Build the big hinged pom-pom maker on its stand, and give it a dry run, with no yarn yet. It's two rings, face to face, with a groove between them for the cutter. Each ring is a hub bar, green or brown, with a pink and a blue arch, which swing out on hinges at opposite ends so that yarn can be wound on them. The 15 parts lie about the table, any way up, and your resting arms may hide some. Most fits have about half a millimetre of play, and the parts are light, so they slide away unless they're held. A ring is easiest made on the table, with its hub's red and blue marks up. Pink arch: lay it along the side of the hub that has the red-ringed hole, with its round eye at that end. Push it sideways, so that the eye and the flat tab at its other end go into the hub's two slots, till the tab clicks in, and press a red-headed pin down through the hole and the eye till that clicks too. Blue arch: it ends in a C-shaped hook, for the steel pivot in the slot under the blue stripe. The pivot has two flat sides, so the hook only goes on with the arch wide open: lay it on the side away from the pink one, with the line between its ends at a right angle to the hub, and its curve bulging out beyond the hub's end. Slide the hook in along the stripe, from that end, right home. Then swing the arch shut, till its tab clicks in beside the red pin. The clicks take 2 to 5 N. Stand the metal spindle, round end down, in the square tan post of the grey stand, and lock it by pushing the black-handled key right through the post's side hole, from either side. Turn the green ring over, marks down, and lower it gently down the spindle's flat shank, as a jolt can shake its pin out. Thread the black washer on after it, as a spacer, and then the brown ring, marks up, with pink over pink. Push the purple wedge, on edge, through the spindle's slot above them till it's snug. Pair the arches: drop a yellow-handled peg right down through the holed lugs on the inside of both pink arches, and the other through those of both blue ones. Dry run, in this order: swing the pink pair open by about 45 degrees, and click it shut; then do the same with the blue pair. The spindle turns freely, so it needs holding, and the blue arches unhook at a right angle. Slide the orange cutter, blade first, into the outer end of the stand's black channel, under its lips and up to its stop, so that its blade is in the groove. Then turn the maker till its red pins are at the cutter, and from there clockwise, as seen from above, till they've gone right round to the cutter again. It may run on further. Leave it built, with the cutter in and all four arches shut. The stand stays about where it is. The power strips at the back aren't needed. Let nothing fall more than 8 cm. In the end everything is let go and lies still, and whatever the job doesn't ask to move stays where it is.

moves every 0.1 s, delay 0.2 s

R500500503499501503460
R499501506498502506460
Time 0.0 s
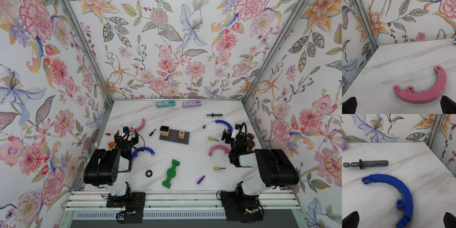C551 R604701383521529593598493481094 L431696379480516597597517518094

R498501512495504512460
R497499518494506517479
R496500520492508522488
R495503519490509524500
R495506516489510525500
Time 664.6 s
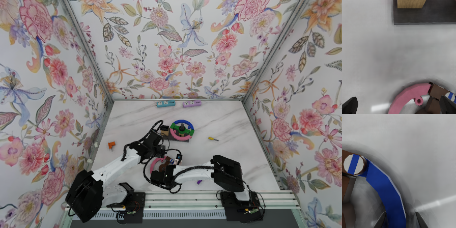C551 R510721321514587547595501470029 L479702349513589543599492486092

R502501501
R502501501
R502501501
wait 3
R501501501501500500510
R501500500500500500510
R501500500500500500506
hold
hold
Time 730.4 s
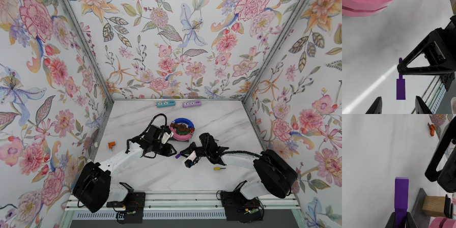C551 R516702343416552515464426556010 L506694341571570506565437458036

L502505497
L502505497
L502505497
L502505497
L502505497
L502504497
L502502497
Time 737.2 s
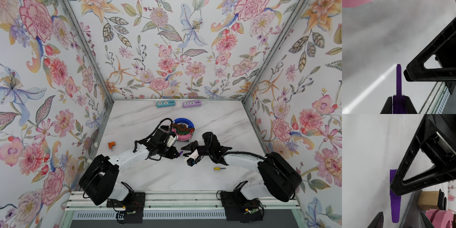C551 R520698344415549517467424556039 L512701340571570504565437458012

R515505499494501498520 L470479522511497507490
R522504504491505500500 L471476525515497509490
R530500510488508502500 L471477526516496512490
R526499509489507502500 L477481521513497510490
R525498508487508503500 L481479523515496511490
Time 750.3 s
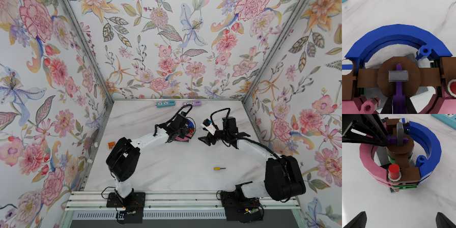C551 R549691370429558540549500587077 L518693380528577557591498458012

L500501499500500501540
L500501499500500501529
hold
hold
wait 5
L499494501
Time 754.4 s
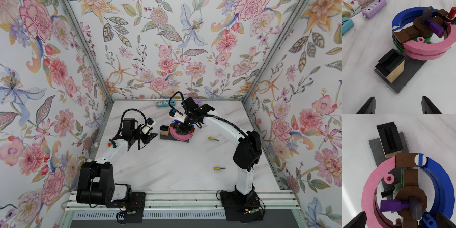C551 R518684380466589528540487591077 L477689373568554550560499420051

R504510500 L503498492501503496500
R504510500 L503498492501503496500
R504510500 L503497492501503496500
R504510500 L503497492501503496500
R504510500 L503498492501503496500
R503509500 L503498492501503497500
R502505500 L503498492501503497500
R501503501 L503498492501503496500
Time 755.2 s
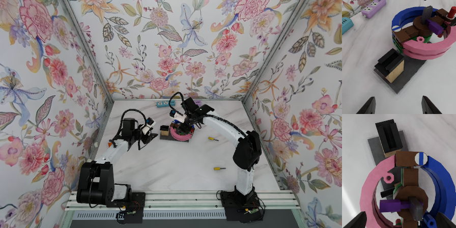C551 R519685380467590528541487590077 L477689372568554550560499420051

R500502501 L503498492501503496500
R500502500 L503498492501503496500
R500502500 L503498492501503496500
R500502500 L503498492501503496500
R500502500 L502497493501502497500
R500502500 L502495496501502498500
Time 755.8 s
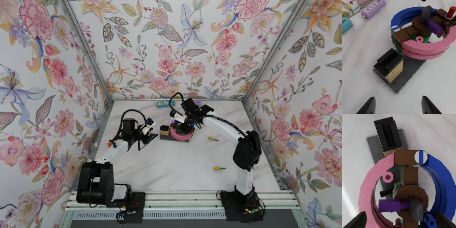C551 R519686380467590529541486590077 L477689372568554550559499420051

R500502500 L501495498
R500502500 L501497499
L500497500
L500497500
L500498500
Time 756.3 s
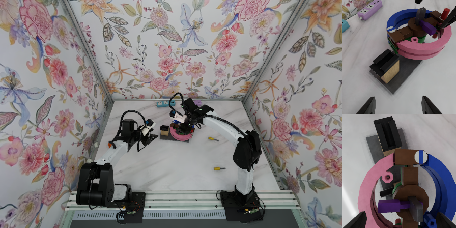C551 R519686380468590528541486590077 L478689370570552548558497418051

L500498500
L500498500
L500498500
L500498500
L500498500
L500498500
R500503500 L500498500
R500506500 L500498500
R499509500 L500498500
R499508500
R499507501
R498504501
R498504502
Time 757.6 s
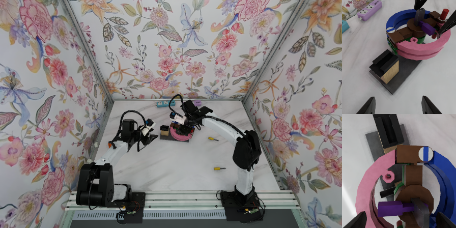C551 R519689380468591528541487590077 L478689370571552548557498418051

R498503502
R498503501 L500498501
L500498501
R499498501
R499498501
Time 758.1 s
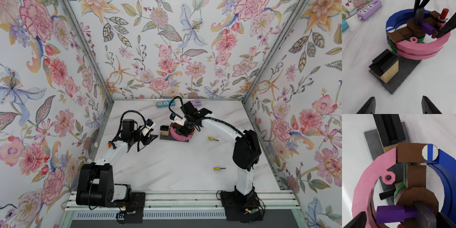C551 R519692380468591528541487590077 L478689370571552548557497418051

hold
hold
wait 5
R500499500500499500465
R500499500500499500465
R500499500500499501482
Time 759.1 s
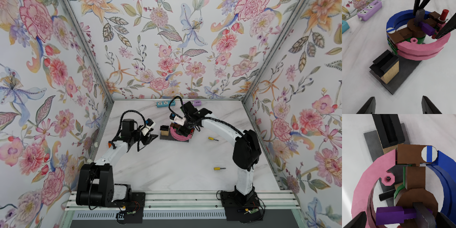C551 R519692380468590528541487590069 L478688370571552548557498418051

R499499498500499501490
R499499498500499500490
R499499498500498500490
R499499498
R499499498
R499499498
R499499498
R499499498
R499499498
R499499498
R499499498
R499499498
R499499498
R499499498
R499499498
R499499498
R499499498500499500527
R499499498500499500527
R499499498500499501518
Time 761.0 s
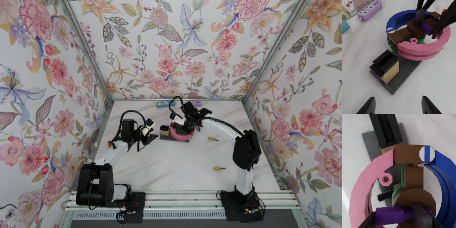C551 R519692381468590529542486590057 L478688370571552548557498418051

hold
hold
R500497501
R500496501
R500496501
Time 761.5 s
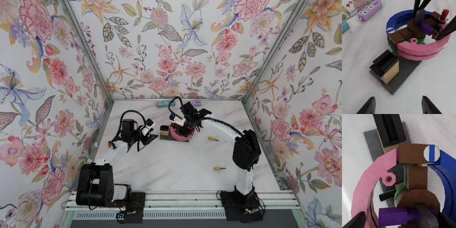C551 R519693380468591528541486590079 L478688370571552548557498418051

R501496501
R501496501
R501496501
R501497501
R501496501
R500496501
R500496501
R501496501
R501496501
R501496501
R500496501
R501490501
R500483500
R501469500
R501454500
R512452500500499501500
R524460496497499499500
R540478492494498498500
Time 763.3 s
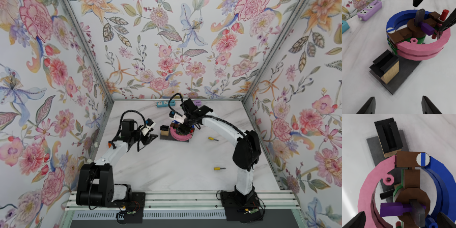C551 R518687380467590529541486590079 L478688370571552548557498418051

R549485491494498498500
R549487489495498499500
R547493487496497500500
R544498487496496500500
R543502489496496500500
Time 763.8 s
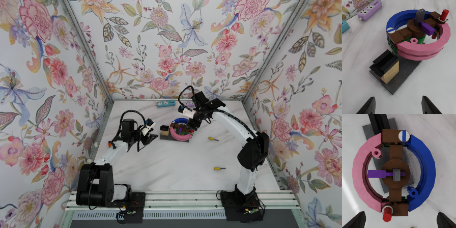C551 R531678381467591526541489591079 L478688370571552548557498418051

R542504491497496500460
R542505491497496501460
R540505490498495501467
R539508491498495501487
R538511491498495501493
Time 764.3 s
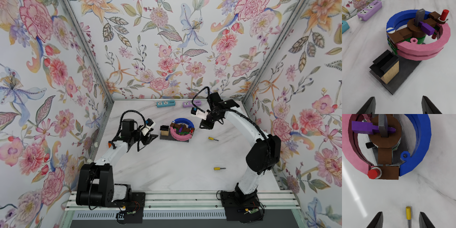C551 R550681379468592521539493592037 L478688370571552548557498418051

R536512491498495502500
R534516493499496502500
R532518494500495502500
R529519495500495502500
R526522497500495502500
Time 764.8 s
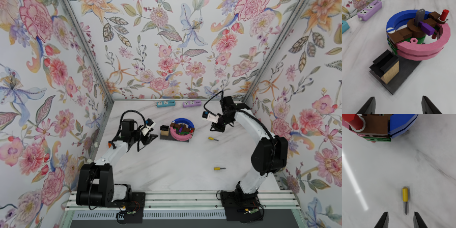C551 R566688377467593516538497592028 L478688370571552548557498418051

R523526498500496502500
R521530497499496502500
R515531498499497502500
R510530500499497502500
R505528500498497502500
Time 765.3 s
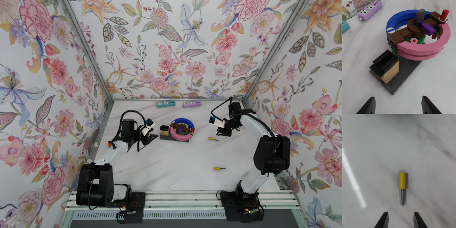C551 R577698376466593514535498593028 L478688370571552548557498418051

R504524501498498502500
R504520500
R503516499
R502514498497500501500
R500514497497500502500
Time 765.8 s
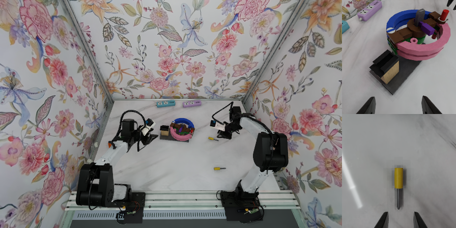C551 R581707377466593515533497594028 L478688370571552548557498418051

R500515496496500502500
R500515495496500502500
R500514496496500501500
R500511495496500501500
R500508495496500502500
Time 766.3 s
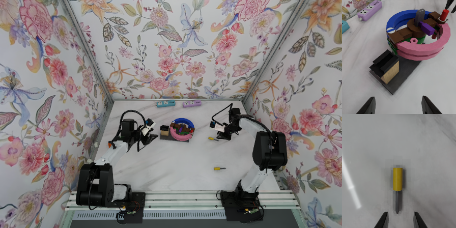C551 R581711377466593515532497595028 L478688370571552548557498418051

R500507495496501502500
R500507494496501502500
R500507494495501502500
R500506493495501502500
R500506494495501502500
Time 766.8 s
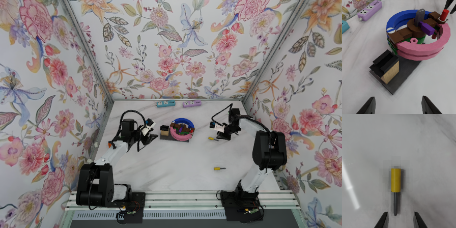C551 R581712378466593515532496595028 L478688370571552548557498418051

R500506494496501502500
R500506494496501502500
R500506494495501502500
R500505494495501501500
R500505494495501501500
R500505494495501501500
R500505494495501502500
R500505494496501502500
R500504495496501501500
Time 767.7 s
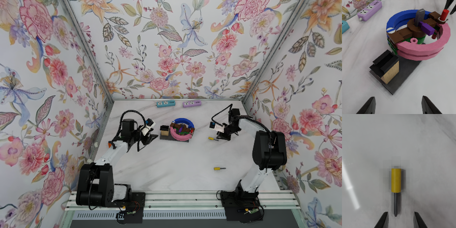C551 R581712378466593515532496595028 L478688370571552548557498418051

R500502495496501501500
R500502495496501501500
R500502495496501501500
R500502495497501501500
R500502496497501501500
R500502497497501501500
R500502496497501501500
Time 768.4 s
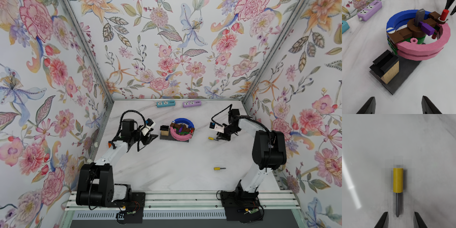C551 R581713377466593514532498595028 L478688370571552548557498418051

R500502497
R500501497
R500501497
R500501497
R500501498
R500501498
R500501498
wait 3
R500506499499501501493
R500512500499501501493
R500512500
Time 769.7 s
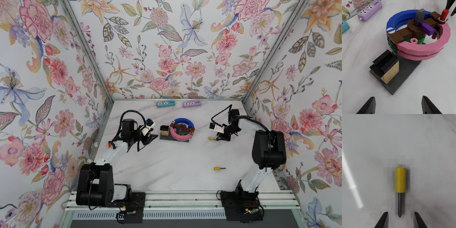C551 R581713376465593512532499595026 L478688370571552548557498418051

R499514500
R499513500
R498513501
R498513501
R498512501
